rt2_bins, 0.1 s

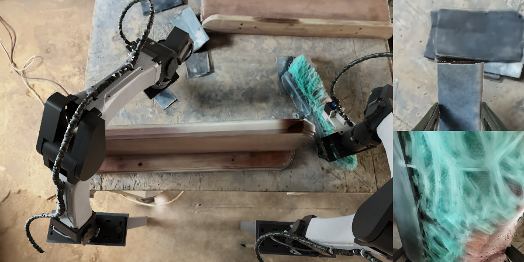R 241 -389 41, -4 2 -100, 35 -93 -3, 87. L 407 129 55, 24 27 -93, 70 -71 -2, 51. Camera 52 -12 808, 28 1 -96, 5 -100 0

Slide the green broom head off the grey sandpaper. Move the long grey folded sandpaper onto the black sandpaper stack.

0 128 127 129 128 129 123 128 134 137 131 129 128 118 231
